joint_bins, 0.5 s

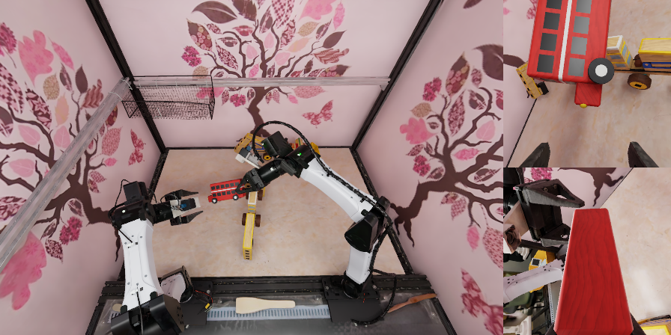R joints 41 109 114 -58 -50 12, 255 89 311, -22 83 -51, 62 -28 -73, 36. L joints 24 58 59 -68 60 101, 230 246 268, 52 -72 -46, -81 -25 -53, 59. Camera -123 63 887, 63 -1 -77, -2 -100 0

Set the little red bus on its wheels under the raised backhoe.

103 119 112 136 124 112 58 114 133 120 144 120 74 166
